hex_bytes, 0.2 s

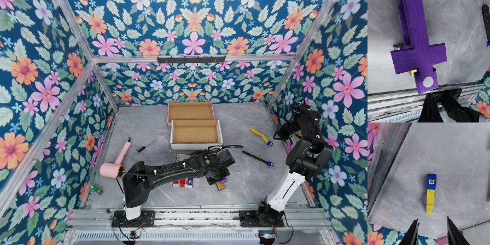R 533 800 510, -14 97 21, -78 2 -62, 38. L 166 777 267, 42 90 12, 86 -43 27, 0. Camera 910, -1 79 61, 100 2 0

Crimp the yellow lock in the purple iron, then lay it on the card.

8238068848017EB80D975800800800800800800FFF
